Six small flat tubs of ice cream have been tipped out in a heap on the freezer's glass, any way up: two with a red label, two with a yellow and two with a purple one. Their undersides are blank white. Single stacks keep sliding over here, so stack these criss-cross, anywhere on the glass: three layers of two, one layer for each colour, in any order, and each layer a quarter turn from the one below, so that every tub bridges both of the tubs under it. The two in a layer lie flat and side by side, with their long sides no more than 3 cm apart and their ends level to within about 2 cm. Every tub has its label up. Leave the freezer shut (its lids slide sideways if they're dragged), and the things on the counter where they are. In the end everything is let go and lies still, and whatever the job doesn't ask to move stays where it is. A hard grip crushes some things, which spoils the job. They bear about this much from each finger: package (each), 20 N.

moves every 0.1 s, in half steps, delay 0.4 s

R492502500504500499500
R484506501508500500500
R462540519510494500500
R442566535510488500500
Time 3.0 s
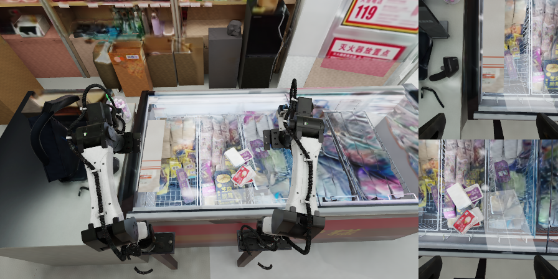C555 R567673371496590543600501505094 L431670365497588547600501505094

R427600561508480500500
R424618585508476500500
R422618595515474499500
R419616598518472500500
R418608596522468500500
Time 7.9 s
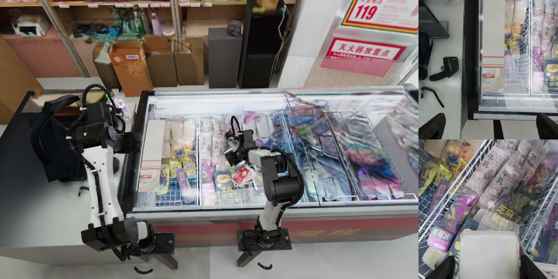C555 R532740398471583548583496556065 L431670365497588547600501505094

hold
R502472498504500501500 L511508506
R502444498510500502500 L524516513500500498500
R501406506510500502500 L551538533498496479500
R499370516512500502500 L575552552498492461500
R482358519500508518500 L591562567496484436500
R467360514491514537500 L605570578495482413500
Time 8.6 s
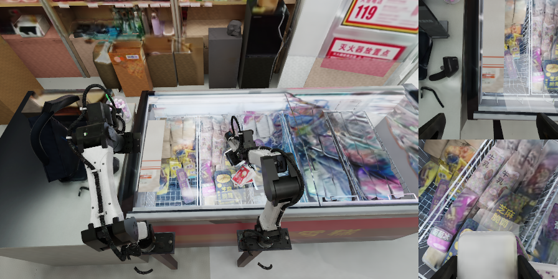C555 R532740398471583548583496556060 L431670365498588547600500505094

R444398497465524562500 L612568582494480399500
R425430485445530583500 L620560583497480391500
R408434490440534596500 L622546582500480390500
R398432498439536602500 L620536581502482390500
R396440491437538600500 L611518575502484396500
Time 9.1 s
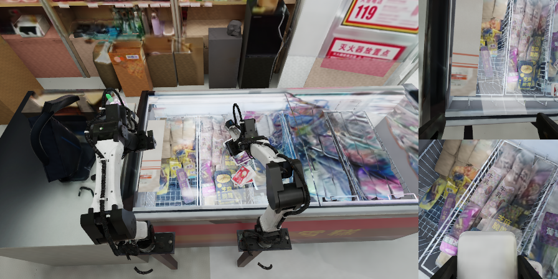C555 R529722402465580550585504553060 L444684373520589541595472513094

R391440493440538596500 L603506567504488401500
R392434501449536594500 L588492558506490411500
R394440499453532591500 L578482548508492420500
R405442504456532587500 L565474540508494428500
R416436514463532584500 L556470534509496434500
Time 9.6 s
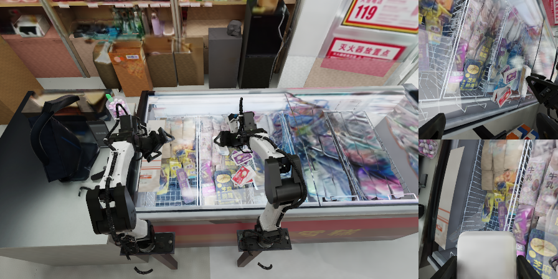C555 R515714401436568536576561521060 L463700385562567542559426531094

R427434518467530581500 L549466528509498443500
R437434518472528580500 L545464521510500449500
R452436517481522565500 L540462514512502460500
R465438513490516551500 L533462509512504470500
R479438514501512535500 L524464505512506482500
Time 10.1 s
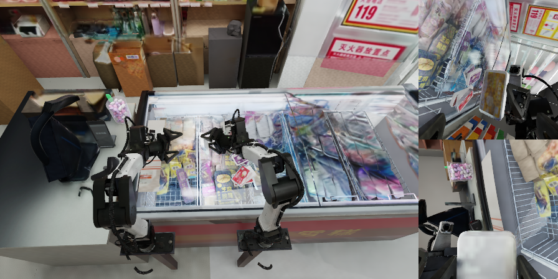C555 R498711399417542537538591481060 L474705391579537549519409538094

R489448514508508522500 L516472501511506488500
R494462511510506512500 L513484496507506493500
R496474507509504508500 L513492495505508495500
R497480505507504505500 L512498492503508496500
R497482505507504504500 L512500492502508498500
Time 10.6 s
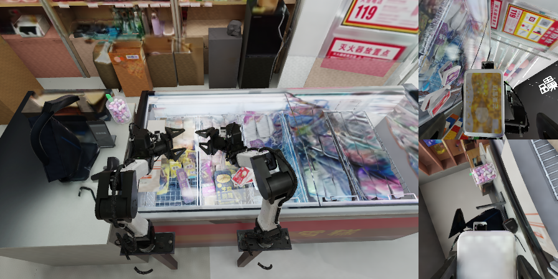C555 R490706400412522541506593463060 L479702394583520553500407536094

R497486504508504502500 L510500492502506498500
R499490504506502501500 L507500493
R500494502 L503500496
R502496502
hold
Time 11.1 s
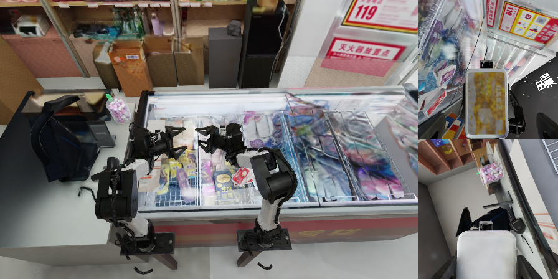C555 R490704401411517543501594465060 L480700394584517552498406534094

hold
hold
L510500500
L522500500
L537500499502496502500
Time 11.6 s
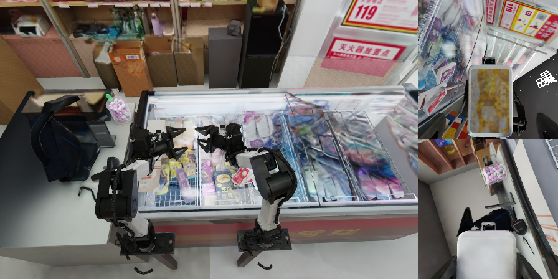C555 R489703401412516544500594467060 L481700394585516550498406534094

L542502502502492502500
L535502509502490502500
L525498515502488502500
L511496518502486502500
L506498520502488502500
L498498518502488502500
L495498517502490502500
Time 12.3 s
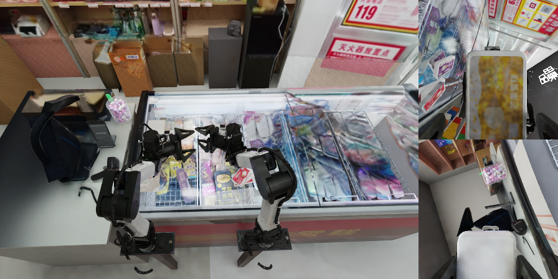C555 R489703401412516544500594467060 L490700391587517547500406534094

L493496517502490500500
L493494515502490500500
L493494515502490500500
L493496515502492502500
L496496511502494502500
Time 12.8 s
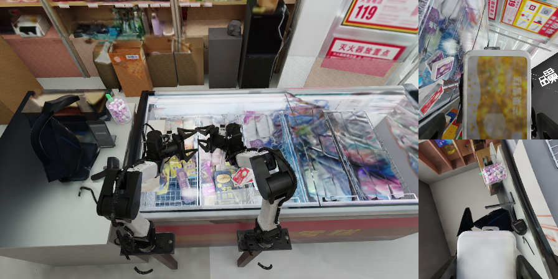C555 R489703401412516544500594467060 L492701392586517548499406534094

L496496507
L499494506
L499494504
L502494502
L502494502
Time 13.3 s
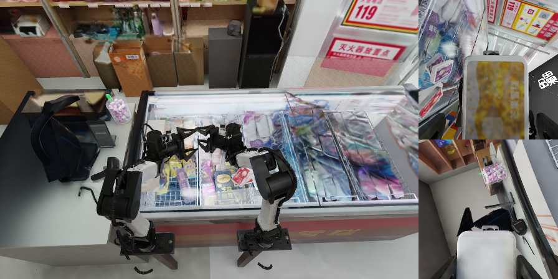C555 R489703401412516544500594467060 L491701393584517551499406534094

L502494502
L502496500
hold
hold
hold
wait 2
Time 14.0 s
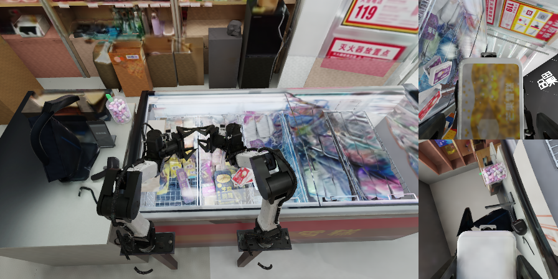C555 R489703401412516544501594467060 L491700394584517551499406533094

hold
hold
L500498500502500500472
L498498500502500500472
L498498500502500500477
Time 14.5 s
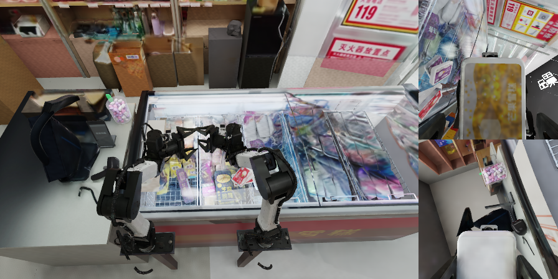C555 R489703401412516544501594467060 L492700393584518551499406534094

L498498500500500500491
L498498500500500500495
hold
hold
hold
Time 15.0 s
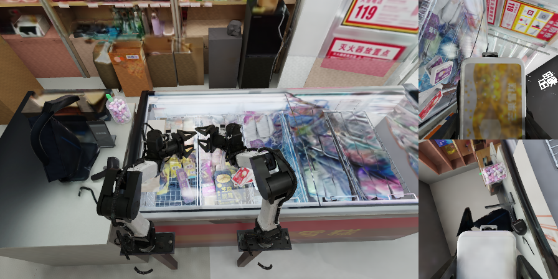C555 R489703401412516544501594467060 L492700393584518551499406534061

R500498500500500500528
R500498500500500500528
R520498500500500500516 L480498500
R538498502 L462494498
R557500501 L444492497
R568500495 L434490491
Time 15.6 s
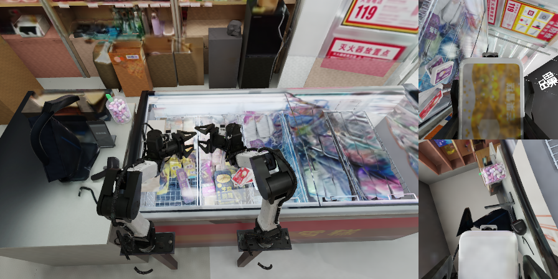C555 R489703401412516544501594467087 L491701393584518551499406535060

R572492476500498490507 L441470488513508507500
R569480459502496482507 L450450486520512514500
R565472452505500466500 L462460486521516529500
R560482453504504452500 L467484483518518542500
R567520442495510436500 L467534479509518557500
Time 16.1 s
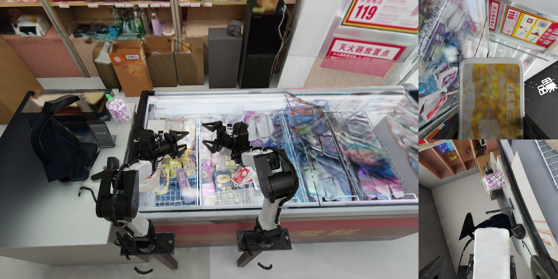C555 R499704405414517548500594466089 L482702395581520555499407536060

R580548438487518422500 L464574474499518567500
R600584418480524408500 L454602474498514583500
R614612398474528397500 L445620477499514596500
R617618393475530393500 L443646468495516605500
R617624387473530391500 L445664460492518611500
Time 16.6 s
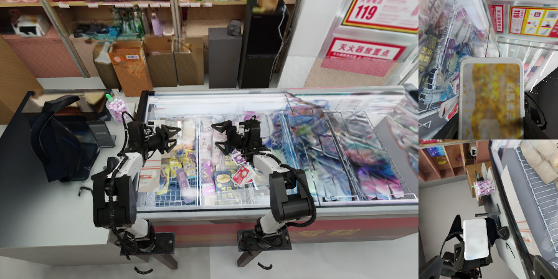C555 R511698397421534552521593471094 L473697396578532553523405523060

R611622394473530391500 L451654470498518612500
R613610404475532389500 L451642478504518613500
R605602423477532389500 L452630484505514609500
R600594436479532390500 L452612496510512604500
R584578460486532409500 L458584508512506582500
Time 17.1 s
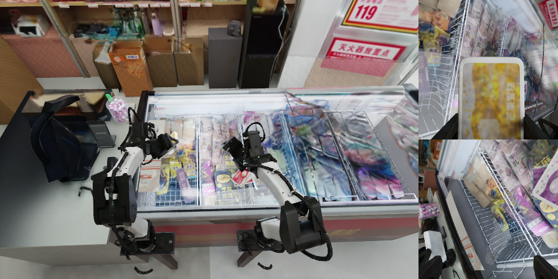C555 R527713382462573557561566457094 L465715393551569551573434516060

R571558473494528429500 L461562513514502562500
R558524483501522455500 L467538514511498539500
R546506487504516472500 L475524511508496522500
R536502485502512482500 L484518507506496511500
R530504482497508485500 L489520502503496507500
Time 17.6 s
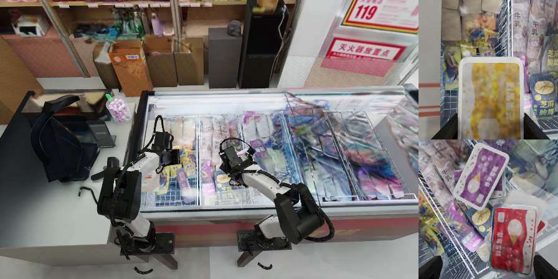C555 R537731371515586548581517444094 L461735389511587548599486503060

R526506481497508485500 L492522498501498506500
R524508480495506487500 L495524495
R520508482496504489500 L497522495
R515508485496502491500 L498514498
R510506490495502495500 L500504502
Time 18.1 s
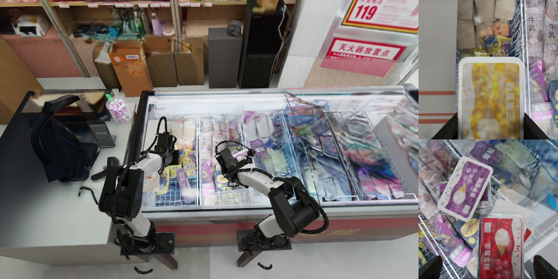C555 R541732371527582550579510439094 L458736391500585553600498503060

R503502496
hold
hold
R497498504
R497498504
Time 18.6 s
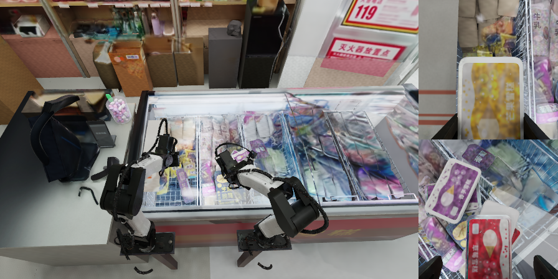C555 R544733369533582547578505438094 L458739391498585552600500504060

R497498504
R497498504
R497498504
R497498504
R497498504
R497508504 L501512496
R497518505 L501522496
R499532506498500500500 L501536496496498499500
R501542506 L500542500
R501544504 L501536504
R502540502 L501528506
R501530504 L502516511507498497500
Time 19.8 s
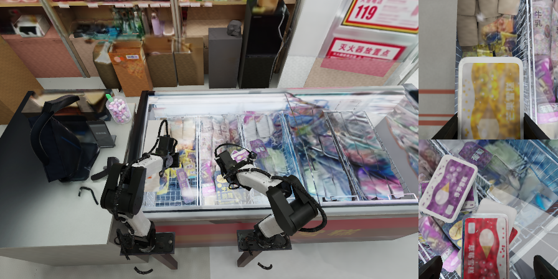C555 R544734369534582546578503437094 L458741390498586551600500504060

R499522506 L503506515507498497500
R501516504 L502502511505498497500
R502512500 L501500506
R505510497
R507510495
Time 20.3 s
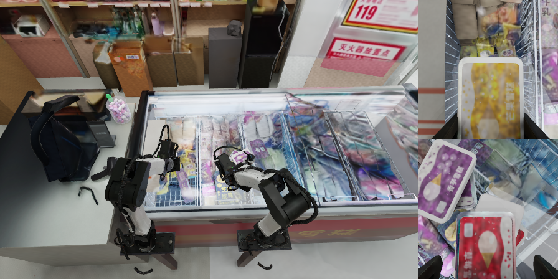C555 R543741369534582545578502437094 L457748389498587549600500504060

R507510495
R507510495
R505508497
R500504500
hold
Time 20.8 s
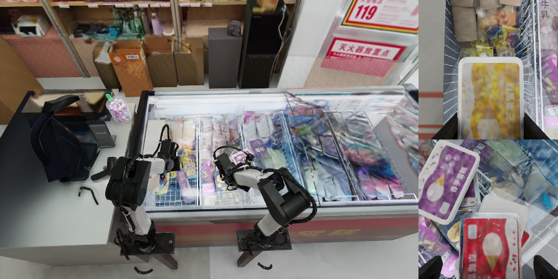C555 R543741370534582546578503437094 L458749390498586550600500504060

hold
hold
hold
hold
R500502498498502502473 L502502500500502500520
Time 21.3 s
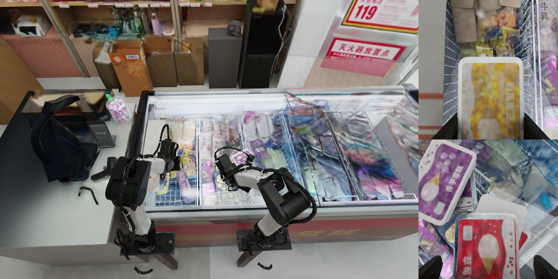C555 R544742370534582546578503437094 L458748390498586551600500504060

R500502498498502502473 L502502500500502500520
R500500498498502500477 L500502498500502500512
R498500498500500500491 L501502496
R498500500500500500495 L499502496
hold
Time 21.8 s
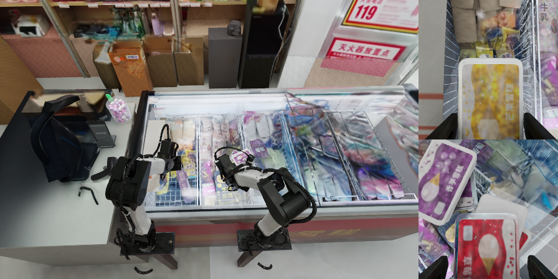C555 R544742370533582546578503437075 L458748390498586551600500504073

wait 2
R498474502507500505500 L502472500506500499500
R497450504515500509500 L501446504511500498500
R492416509513500509500 L502408513511500498500
R489390512507500504500 L504376519511500498500
R464402525498488498500 L499362514506500499509
R441416539493474495500 L493358505502500500509
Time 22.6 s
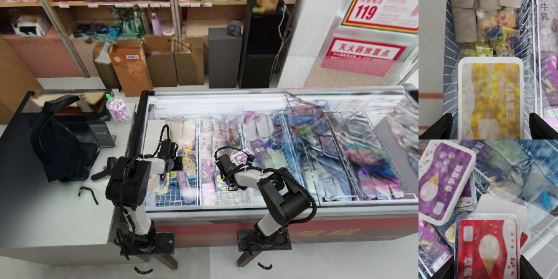C555 R544742370533582546578504437061 L458748390498586551600499504079

R400448560493454493500 L472362488496500501505
R366476579493440493500 L455366479491502502500
R344500595495432493500 L451416472485502503500
R334504607500430498500 L460466465479504504500
R337514610504428501500 L481498464479506502500
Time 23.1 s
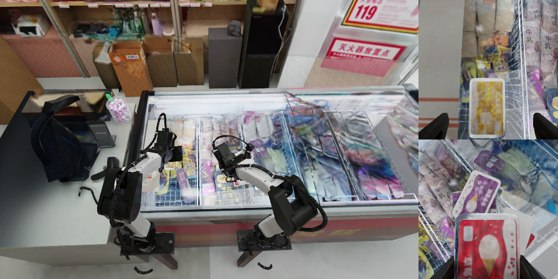C555 R537725376528581551581509442061 L458728394499582558600498504087

R344524605507426504500 L493498474485506501500
R390538570505436503500 L498488487494504501500
R429544539502446502500 L499484494
R455520522505464503500 L498482498
R468504516507478505500 L498482498
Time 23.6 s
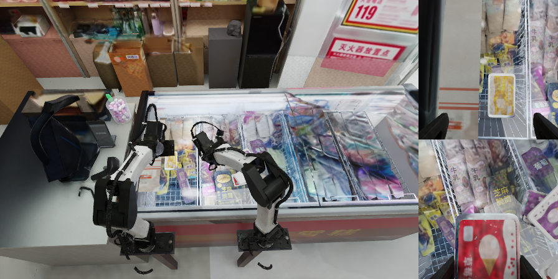C555 R509732394511585552598499480061 L451718391498586551600500505087

R477496514507486505500 L498482500
R483496513507492505500 L498484502
R485496511505494505500 L498488500
R488496510505496505500 L500490500
R490496508504496503500 L500492502
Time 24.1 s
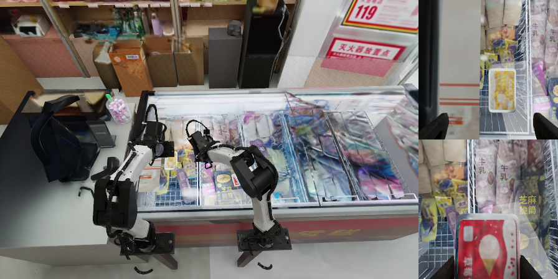C555 R502739397501586551600498500061 L451718390498587549600500504087

R493498505 L500492502
R497500504 L500492502
L500494502
L500494502
hold
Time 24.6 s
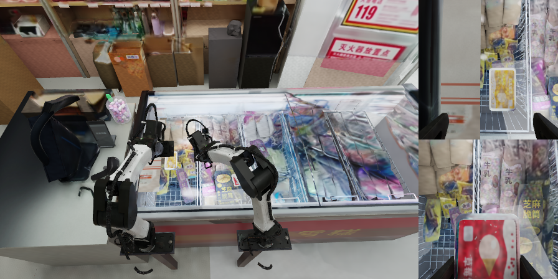C555 R500738398498585553600500503061 L451717390498587549600500504087

hold
hold
R500510500
R500520500
R500534500
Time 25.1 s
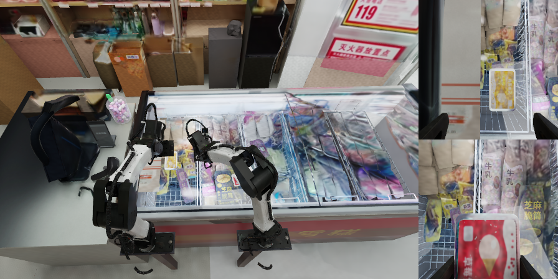C555 R500738399498585553600500504061 L451716390498587550600500504087

R502544500498502500500
R500540502
R499532504
R497518504
R497512504
R497506504
R499502504
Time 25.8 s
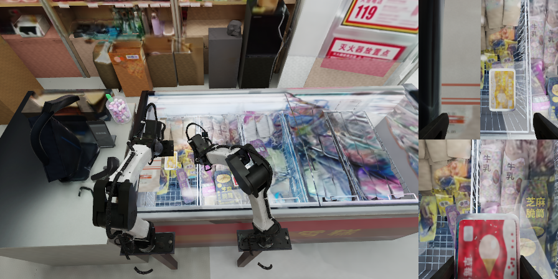C555 R500746398499586552600499504061 L451716390498587550600500504087

hold
hold
hold
R500502500500502500520
R500500498500500500520
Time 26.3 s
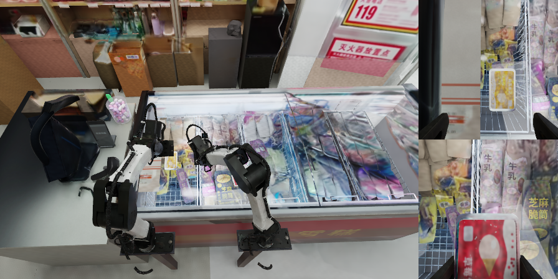C555 R500748399498585552600499504061 L451716390498587550600500504087

R500470498504500503512
R500440498507500505500
R495404505507500505500
R489370512509500508500
R518376489505514505515
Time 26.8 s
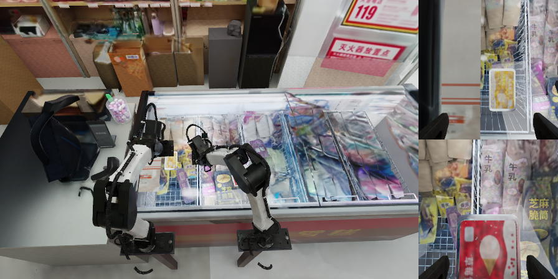C555 R500748399498585553600500504080 L451716390498587550600500504087

R548394463502528502515
R594422429498552502508
R630446412496572501500
R655468400496582499500
R660476402500586500500
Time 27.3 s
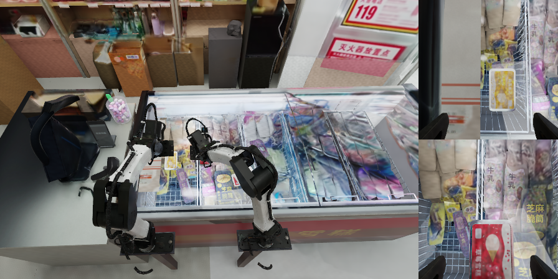C555 R499735400496583555600503502090 L451716390498587550600500504087

R666486405504588501500
R667494409506592501500
R649510418506592501500
R631522428504594499500
R591530451503576496500
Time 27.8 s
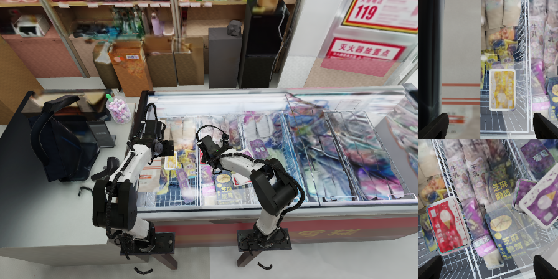C555 R522729382515585550591508460094 L451716390498587550600500504087

R564534468503558495500
R543524480502536490500
R534512484500524490500
R528494493504514491500
R525488495504510491500
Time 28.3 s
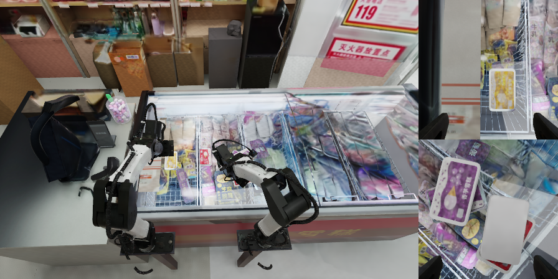C555 R540734372531586540564512424094 L451716390498587550600500504087

R525488495502508490500
R525488495502506490500
R522490494500504490500
R516492491498502491500
R510494490497502493500
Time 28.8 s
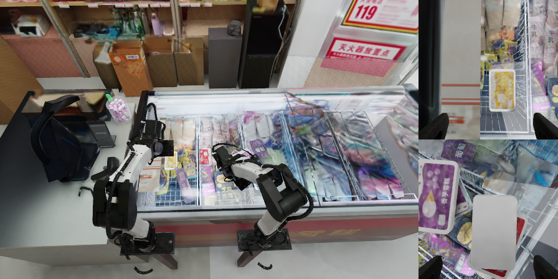C555 R542738370535586536555512417094 L451716390498587550600500504087

R505496493
R501496496
R498496500
R496496501
R495496503
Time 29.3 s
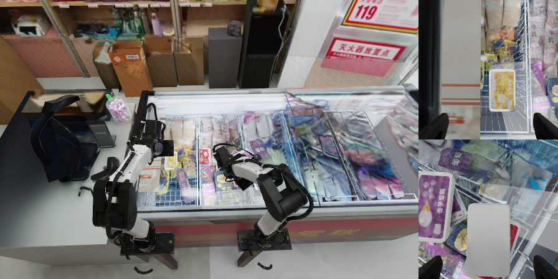C555 R545737370540584536554510416094 L451716390498587550600500504087

R495496505
R495496505
R495496505
R495496505
R497496505
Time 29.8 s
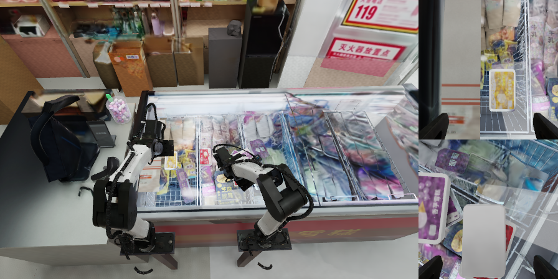C555 R546737369541584534553508416094 L451716390498587550600500504087

R497496505
R495506505501498504500
R495516507
R494530509503498507500
R494544511502498509500
R497554505499498506500
R500560498495498503500
R499556494493498503500
R499548494493498503500
R499538494493498503500
R502534490493498503500
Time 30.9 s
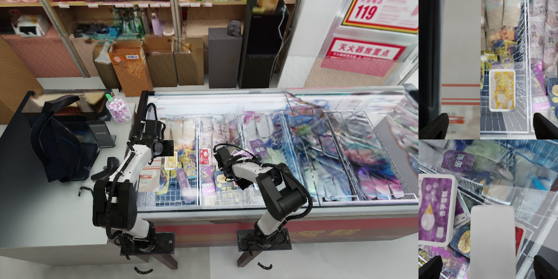C555 R545739372539584538553513416094 L451716390498587550600500504087

R502532488491498502500
R505532487491498502500
R505532487492498500500
R503528486492498500500
R500518492494498501500
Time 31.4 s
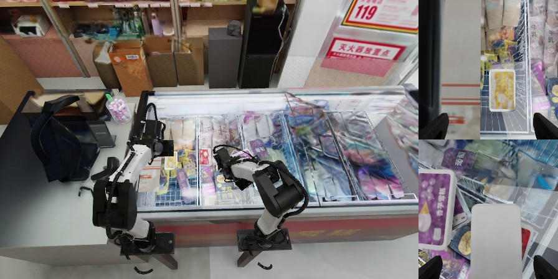C555 R544741373539584539553515416094 L451716390498587550600500504087

R496506497
hold
hold
hold
hold
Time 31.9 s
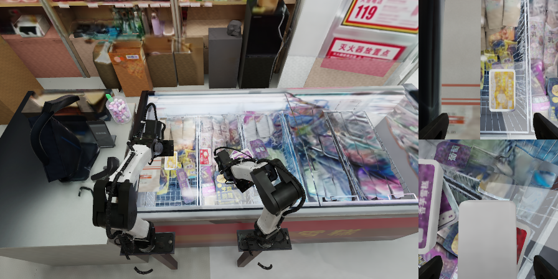C555 R545745371538585536553512416094 L451716390498587550600500504087

R502500500500500500473
R502500500500500500473
R502500498500500500477
R500500498500500500491
R500500500500500500495
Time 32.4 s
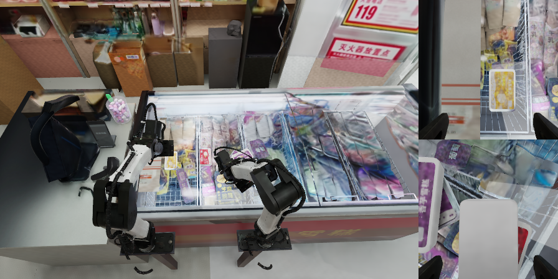C555 R545745371538585536553512416088 L451716390498587550600500504087

hold
hold
hold
R500474502507500504500 L515494495497500493507
R497448505515500507500 L530488492496498487507
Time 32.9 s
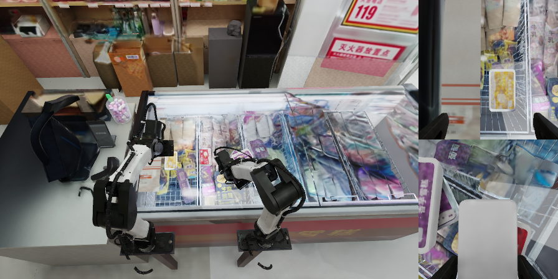C555 R545745371538585536553512416061 L451716390498587550600500504088

R494416509513500507500 L550480484493494456500
R493390515507500504500 L563478472486488428500
R476382509507492516500 L575478460479486402500
R460380508510486531500 L580476457474484385500
R438394494514474554500 L589474455472486374500
R416408493518464571500 L597476452469488367500
R385412502522456584500 L601482455471490370500
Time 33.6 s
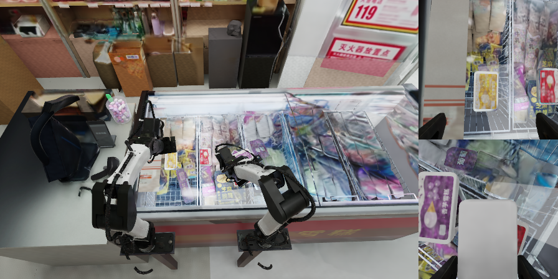C555 R543734373534585541553519417061 L457711390518584551596474508093

R364412507525452591500 L597476464475490373500
R344410516530450596500 L584470476482492388500
R332398523535450601500 L570462487487494402500
R336406526535454601500 L554460495494496419500
R337408531533456600500 L548462495497498432500
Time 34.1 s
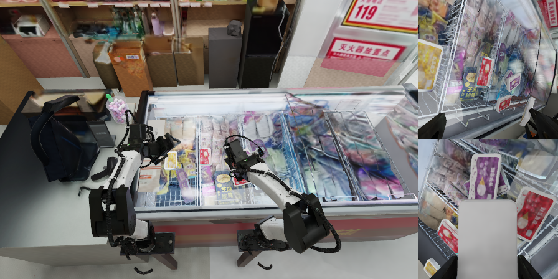C555 R532719371497586551554544428061 L468708385562563548559423525093

R356406528534460596500 L540472496498500449500
R371404525536462595500 L538482493497504463500
R394398520538466587500 L530496494496506477500
R411392517539468581500 L520510490495506487500
R430392513538474567500 L515520487491506492500
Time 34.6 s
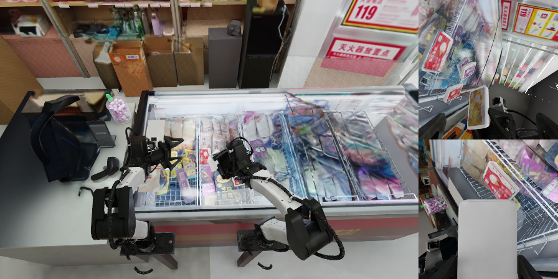C555 R506714374441563550535577446061 L478703384581525553507406533093

R445396507536478554500 L513530484489506494500
R462406505531484539500 L514536482489508496500
R473418501525488529500 L514538482488508498500
R480432498520490520500 L511532484488506498500
R484444497517492516500 L508516489494504499500
